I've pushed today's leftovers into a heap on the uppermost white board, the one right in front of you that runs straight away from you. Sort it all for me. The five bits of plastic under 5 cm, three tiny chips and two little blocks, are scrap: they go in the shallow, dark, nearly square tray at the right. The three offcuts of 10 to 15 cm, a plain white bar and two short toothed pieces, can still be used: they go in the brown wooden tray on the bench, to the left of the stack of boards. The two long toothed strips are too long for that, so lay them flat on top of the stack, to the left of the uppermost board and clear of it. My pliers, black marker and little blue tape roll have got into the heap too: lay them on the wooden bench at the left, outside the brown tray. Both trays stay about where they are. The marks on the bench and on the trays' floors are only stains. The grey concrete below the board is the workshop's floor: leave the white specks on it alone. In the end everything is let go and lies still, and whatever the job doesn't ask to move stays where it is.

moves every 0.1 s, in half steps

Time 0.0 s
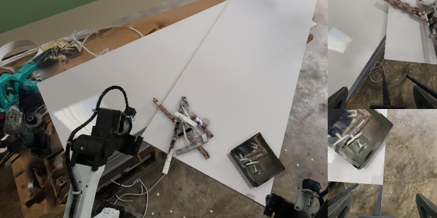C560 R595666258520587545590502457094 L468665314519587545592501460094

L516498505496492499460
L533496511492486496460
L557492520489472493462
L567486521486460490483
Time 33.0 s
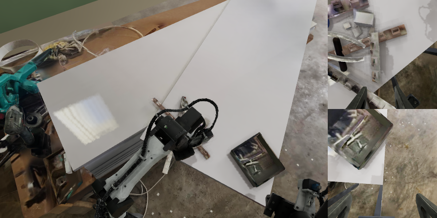C560 R595666258520587545590502457094 L520674305526596511531502405040

L520498536510494493500
L520498536510494493500
L520496536510492493500
L518496536512492492500
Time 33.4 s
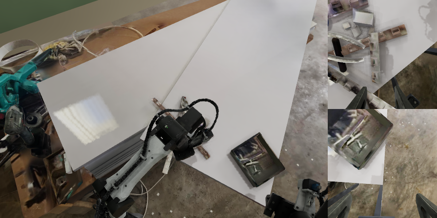C560 R595666258520587545590502457094 L520674305526596510531502405040

L518494536512492492500
L518494536512492492500
L518494536512492492500
L518494536512492492500
L518494536512492492500
L517494534512494492500
L515494529510496493500
L513494521509496495500
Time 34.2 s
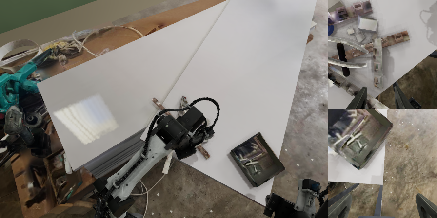C560 R595666258520587545590502457094 L522675307528595513532503405040

L507494517505496496500
L507494515505498496500
L506494513505498496500
L504492511505498496500
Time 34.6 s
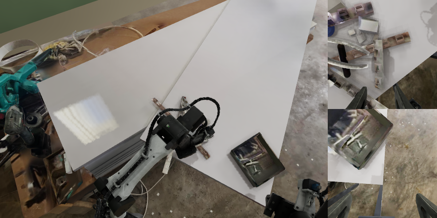C560 R595666258520587545590502457094 L522675308528595513533503406040

L504492511505498496500
L504492511505498496500
L504492511505498496500
L504492511505498496500
L504492511505498496500
L503494510
L500496508
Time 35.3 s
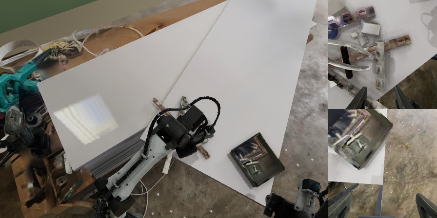C560 R595666258520587545590502457094 L523674309529595515533505406040

L499498504
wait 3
L496510501499498504500
L496522501496498508500
L492540496490498516500
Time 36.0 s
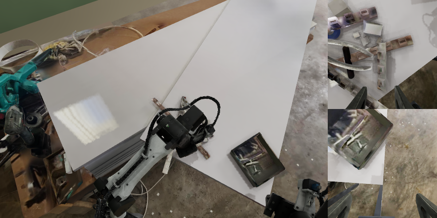C560 R595666258520587545590502457094 L523674309528595516534505406040

L489560491484498522500
L488568487481498525500
L484570482479498527500
L485556480482500522500
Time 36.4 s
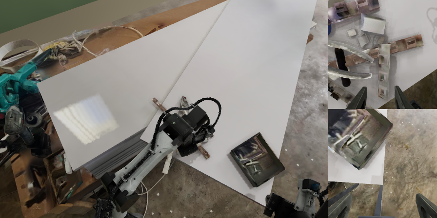C560 R595666258520587545590502457094 L524681311522597512536504407040

L487548479485500519500
L490532482491500511500
L493520485495500506500
L494518487
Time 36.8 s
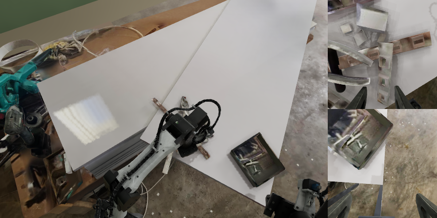C560 R595666258520587545590502457094 L523684311519598510537503407040

L496512489500502500500
L496510487
L496508487
L495498485
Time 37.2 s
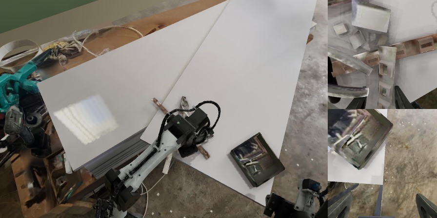C560 R595666258520587545590502457094 L524688311518598509537502407040

L493494485
L493492483502502499493
L490490482502502499493
L490488482500502500486
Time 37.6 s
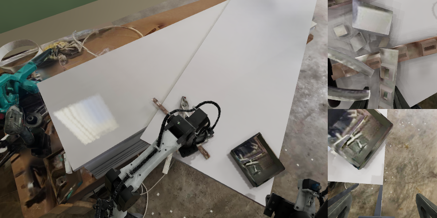C560 R595666258520587545590502457094 L524688312518598510537503407032

L490488480500502500486
L490488480500502500486
L490488480500502500487
L490488480500502500488
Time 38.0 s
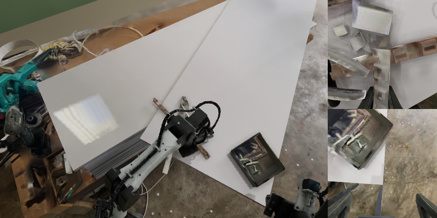C560 R595666258520587545590502457094 L524688312518598510537503407020

L490488480500502500489
L490488480500502500493
L492488482500502500493
L490472482501502497493
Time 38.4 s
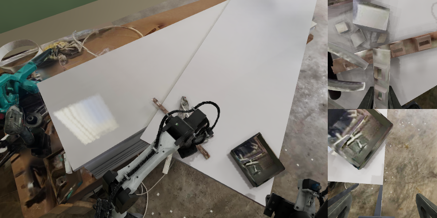C560 R595666258520587545590502457094 L523687311519598511537503407020

L490460480
L496436489510502486490
L505412496519502473490
L500424494513500481490
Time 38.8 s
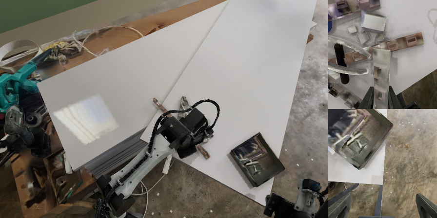C560 R595666258520587545590502457094 L522679310525595516537506407020

L500440494503500491490
L504456499500500494490
L500474494496500499490
L504502499492502502490
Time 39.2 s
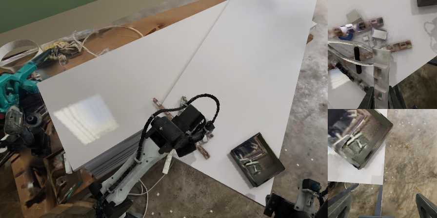C560 R595666258520587545590502457094 L522667310533591523538510408020

L511512503492504502490
L512520505493504504490
L512522505491504505490
L511520503493504504490
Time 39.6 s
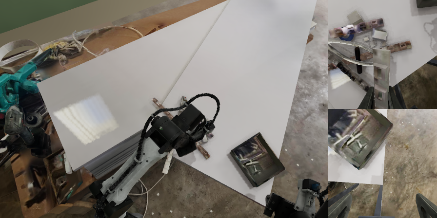C560 R595666258520587545590502457094 L523667310533591523538510408020

L509518503492504502490
L509518501492504502490
L509518501492504502490
L509518501492504502490
L509518501492504502490
L509518501492504502490
L509518501492504502490
L509518501492504502490
L511518501493504504490
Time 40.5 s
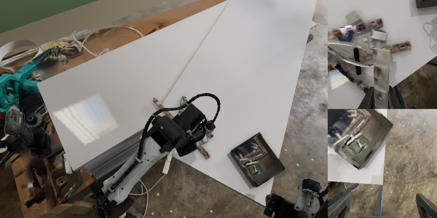C560 R595666258520587545590502457094 L523668310533592522538509408020

L508514500495504504490
L503506497
L499498496
L497496497
L497496497
L497496497
L497496497
L497496497
L499496496
L499496496
L499496496
L471496503500500500490
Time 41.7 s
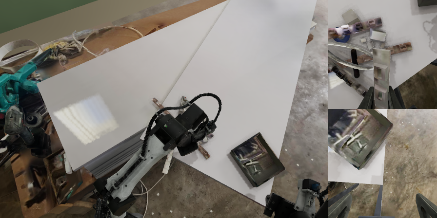C560 R595666258520587545590502457094 L524670311532593520537507407020

L445496507
L419496509499492503490
L401488510503486501490
L399478506506484498490
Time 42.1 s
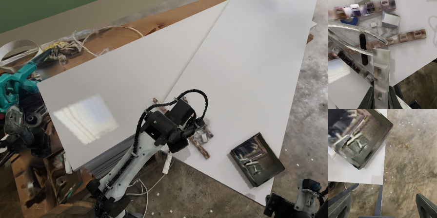C560 R595666258520587545590502457094 L513671313528594520543506410020

L426480498506490498490
L429484501506490498490
L426490504504486501490
L408494508504482501490
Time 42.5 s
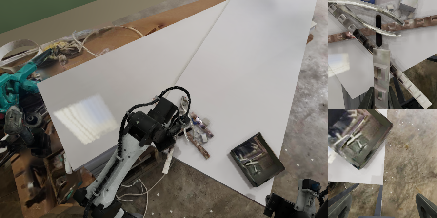C560 R595666258520587545590502457094 L501670315526594523551507414020

L426490504506484500490
L425488502506484500490
L424488505506484500490
L408494508507480502490
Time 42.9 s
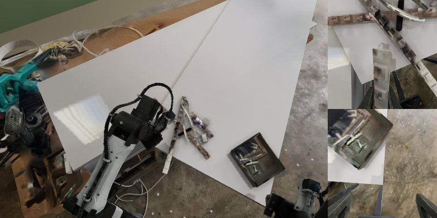C560 R595666258520587545590502457094 L489669317523594526560508421020

L425494502507484502490
L429492499507484502490
L425490502507482502490
L408494508505476503490
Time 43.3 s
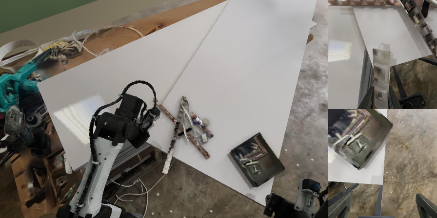C560 R595666258520587545590502457094 L477669319519594530569509429020

L427494502505482503490
L430496497506482505490
L425496494504482505490
L408496495504476505490
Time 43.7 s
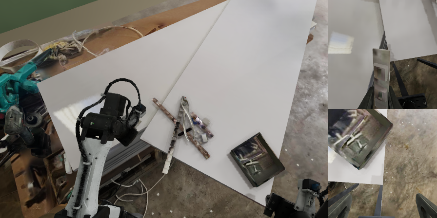C560 R595666258520587545590502457094 L466669321514593533578510438020

L425494494504480505490
L429496489502482506490
L424498484502480508490
L409498483502474508490
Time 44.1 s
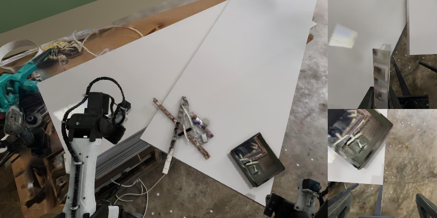C560 R595666258520587545590502457094 L453669322508593535585511449020

L425498482500478508490
L429498480500480508490
L423500480500478508490
L407500477499472509490
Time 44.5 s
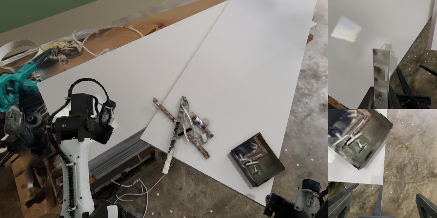C560 R595666258520587545590502457094 L441669321502593536591512462020

L424500480499478509490
L430502478497480509490
L423502476497478509490
L408504474495472510490
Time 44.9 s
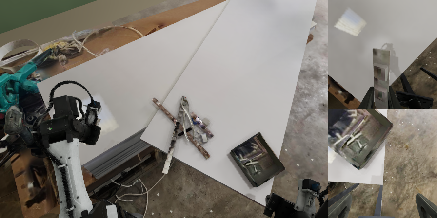C560 R595666258520587545590502457094 L430669319496594535596514474020

L426504479494480508490
L428506479494480508490
L422504478494478508490
L407502472495474510490
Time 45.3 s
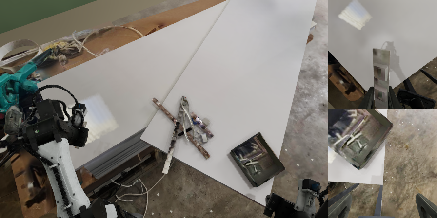C560 R595666258520587545590502457094 L418670316490594532598514487020

L426500479496480508490
L428502477494480508490
L425502473494480508490
L410502467494474508490
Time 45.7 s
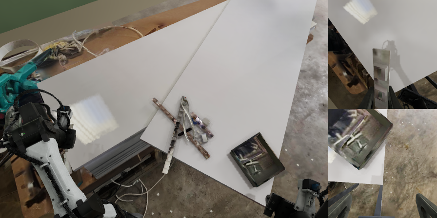C560 R595666258520587545590502457094 L407670313485594530599515500020

L426502473494480506490
L427502475492482507490
L424504471492480507490
L413506462491476505490
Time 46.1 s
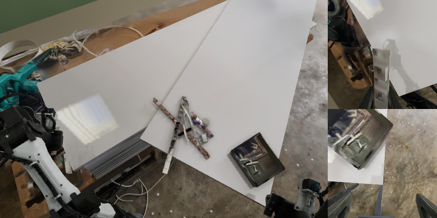C560 R595666258520587545590502457094 L395671310481595526598516511020

L430506465491480505490
L433514468491482505490
L433522468489482504490
L418528465489478504490
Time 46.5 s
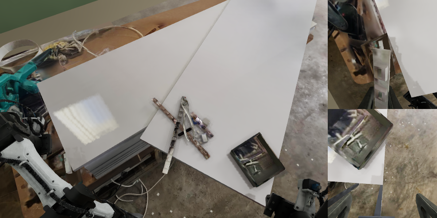C560 R595666258520587545590502457094 L385674306479596521596516522020

L428522472490482503490
L440538477490482501490
L448550483489482499490
L446566481486480496490
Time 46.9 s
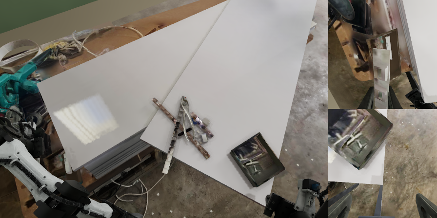C560 R595666258520587545590502457094 L378679303481597515595515528020

L453564483488480495490
L462576487488484495490
L474582489491486497490
L478580490491488499490
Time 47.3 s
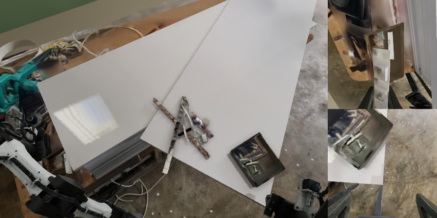C560 R595666258520587545590502457094 L375691301486599508594510532020

L478582490495488504490
L474584491497490509490
L477568493499490511490
L475558493502492514490
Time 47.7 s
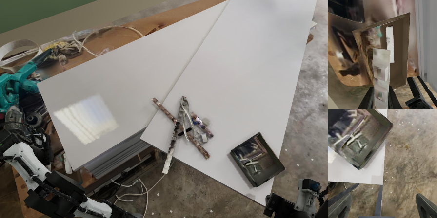C560 R595666258520587545590502457094 L375706301490599504594508533020

L472554496503492518490
L476560491503492518490
L478560490503492516490
L477556493503492516490
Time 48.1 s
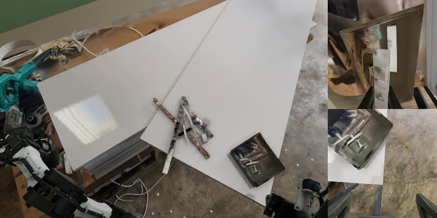C560 R595666258520587545590502457094 L375719300490599504594508534020

L475556493503492516490
L477564493500492513490
L479546492499492511490
L479550494499492511490
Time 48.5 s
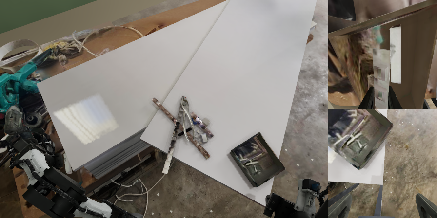C560 R595666258520587545590502457094 L374726300487599506593511534020

L482556491499492509490
L488564487497494505490
L489560487495494504490
L486540490497494505490
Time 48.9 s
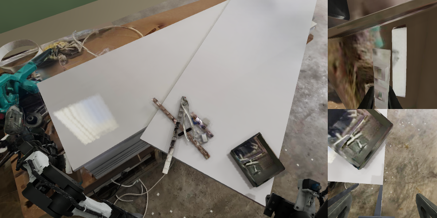C560 R595666258520587545590502457094 L374733300486599506593511534020

L488532489497494505490
L490530488497494505490
L493536485495494504490
L495538485494494502490
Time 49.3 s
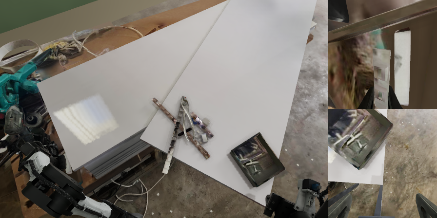C560 R595666258520587545590502457094 L373736301485599507593512535020

L495534485494494502490
L496522489496494501490
L496514495499496503490
L496510495
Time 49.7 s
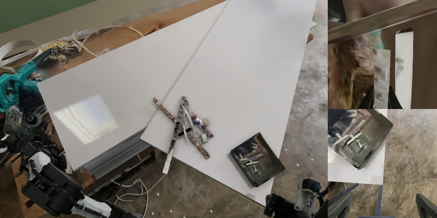C560 R595666258520587545590502457094 L372737301485599507593512535020

L498512494498496501514
L498512494498496501514
L498512492498496501511
L498512492
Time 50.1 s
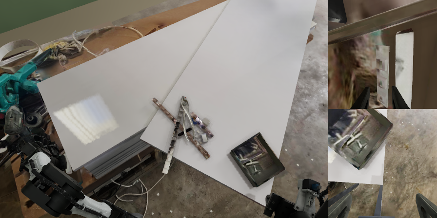C560 R595666258520587545590502457094 L372737301484599507593512535032

L498512492
L498512492
L498512492
L500510492
L501510491
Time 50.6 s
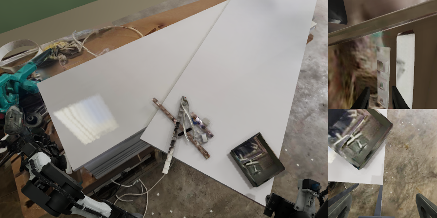C560 R595666258520587545590502457094 L372738301484598507593513535032

L501508491
L502506493
L502506493
L502506493
L502506493
L502506493
L502506493
L502506493
L502506493
L502506493
L502504493
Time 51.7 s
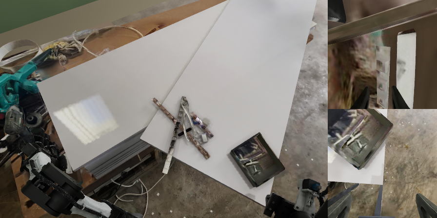C560 R595666258520587545590502457094 L372738301484599507593512536032

L500502494
hold
hold
hold
R483500520500496500460 L499476498
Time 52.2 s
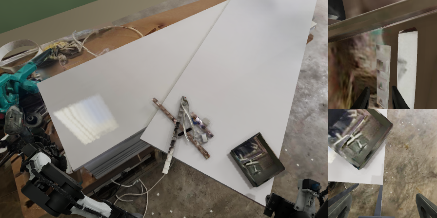C560 R595666259520587545590502457085 L372739301484599507593512536032

R465498540498490501460 L499454498
R450498560498486501462 L499426498
R450496568496486501483 L498402501
R454494567496488499491 L498384501
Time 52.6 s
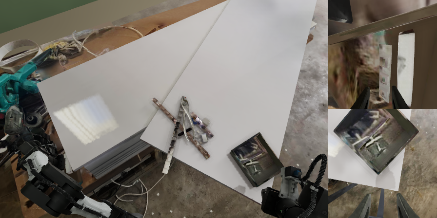C560 R585666268513588546595503468038 L371734301485599506593512536032

R471492547497494499500 L503398497
R468494546497492499500 L508394493
R463496549495490497500 L512392490
R454494561495486497500 L510382491
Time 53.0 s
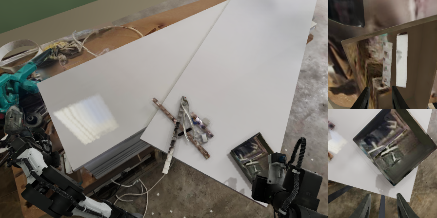C560 R578665277509588547597503477038 L370723302485599506593512536032

R461500548493488498500 L510394493
R465504542491490499500 L513396489
R461502544491488499500 L519398486
R450500555491482497500 L517390486
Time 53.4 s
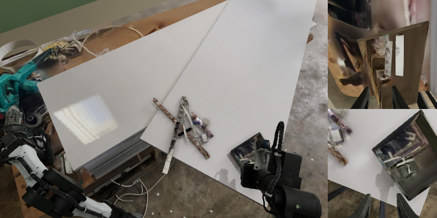C560 R570664287504589546599502487038 L370712302484599506592512536032

R462504539491486499500 L515408489
R463508537493486498500 L519416486
R459508538495486497500 L522420483
R448504554499480496500 L519408486
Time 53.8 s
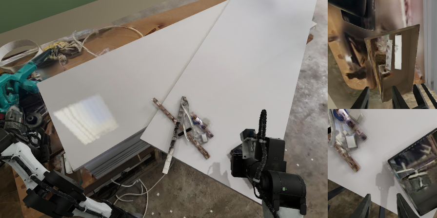C560 R563664295500589546600502496038 L369702303483598507592513536032

R452506549497482497500 L517420488501500502500
R454512548497482497500 L519424486501500504500
R454514548497480499500 L522424485501500504500
R444514555499476498500 L519408486504500507500
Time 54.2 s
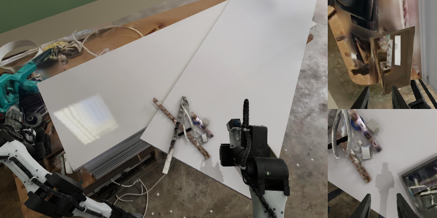C560 R555665304496588548600502505038 L369694302481598508592514536032

R455514543497480499500 L515416489505500509500
R458520538497482497500 L519426488502500506500
R462522533495486497500 L520438485501500504500
R460520533497486499500 L519436488
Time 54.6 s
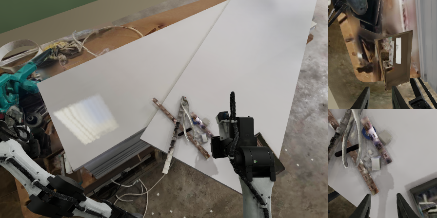C560 R549666311493587549599501513038 L369685302477597511591517537032

R470520526497488499500 L517452488
R479520521497492499500 L517460488501500502500
R486512523501496497500 L516468491501500502500
R486508528 L514468491
